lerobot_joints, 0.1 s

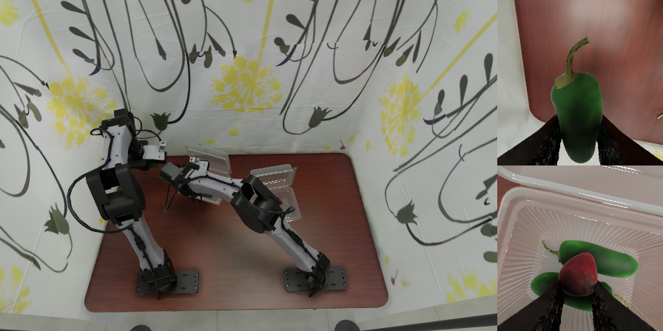R joints 58 136 114 -55 27 62, 336 145 46, 48 -9 -87, -15 -99 2, 27. L joints 16 113 100 -69 1 101, 391 350 123, 12 1 -99, -99 -8 -12, 32. Camera -176 -32 969, 55 0 -84, -2 -100 -1
{"right_j1.pos": 57.5, "right_j2.pos": 136.3, "right_j3.pos": 113.7, "right_j4.pos": -55.0, "right_j5.pos": 27.3, "right_j6.pos": 62.2, "right_grip.pos": 28, "left_j1.pos": 15.8, "left_j2.pos": 113.3, "left_j3.pos": 99.9, "left_j4.pos": -69.4, "left_j5.pos": 1.4, "left_j6.pos": 100.9, "left_grip.pos": 34}

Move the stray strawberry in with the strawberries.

{"right_j1.pos": 57.6, "right_j2.pos": 136.2, "right_j3.pos": 113.5, "right_j4.pos": -55.0, "right_j5.pos": 27.3, "right_j6.pos": 62.3, "right_grip.pos": 23, "left_j1.pos": 15.8, "left_j2.pos": 113.3, "left_j3.pos": 99.9, "left_j4.pos": -69.4, "left_j5.pos": 1.4, "left_j6.pos": 100.9, "left_grip.pos": 29}
